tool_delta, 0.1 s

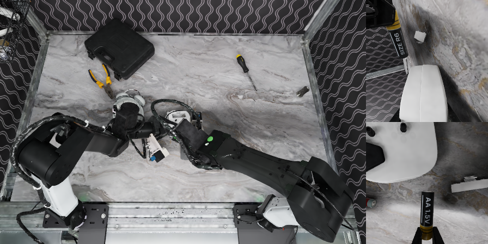R 39 790 216, -15 95 29, 99 14 5, 13. L -28 807 295, 89 40 22, -40 92 -5, 39. Camera 852, 1 93 37, 100 -1 0

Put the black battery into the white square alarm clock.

R529488479503498525487 L498501500498498499461
